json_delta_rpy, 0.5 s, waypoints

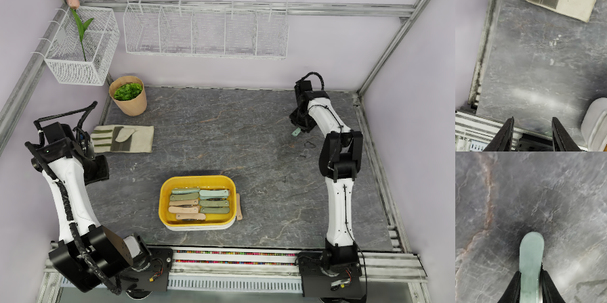R 531 -274 28, 21 -19 -96, -71 -71 -2, 23. L 215 427 192, 23 8 -97, 31 -95 0, 40. Camera -96 43 936, 48 -1 -88, 2 -100 2

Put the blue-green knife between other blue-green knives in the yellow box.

{"right": {"position": {"x": -100.2, "y": 131.1, "z": 92.9}, "rotation": {"roll": -1.0, "pitch": -3.8, "yaw": 39.3}, "grip": 0.05}, "left": {"rotation": {"roll": 0.1, "pitch": 0.0, "yaw": 0.0}, "grip": 0.42}}
